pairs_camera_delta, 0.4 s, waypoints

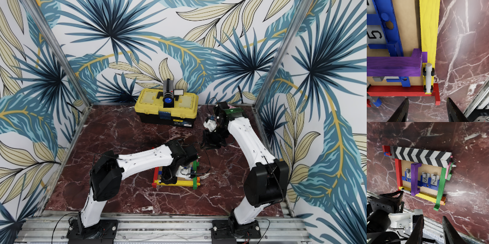R 96 114 803, -44 56 70, 90 21 39, 23. L -75 261 833, -22 60 77, -3 79 -62, 48. Camera 898, 2 -62 -79

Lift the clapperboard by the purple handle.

R: position x=+48 y=-5 z=-18 rotation rx=+12.0 ry=+0.5 rz=-6.3 grip=+1 | L: position x=+1 y=-4 z=+1 rotation rx=+0.1 ry=-2.3 rz=-3.4 grip=-13
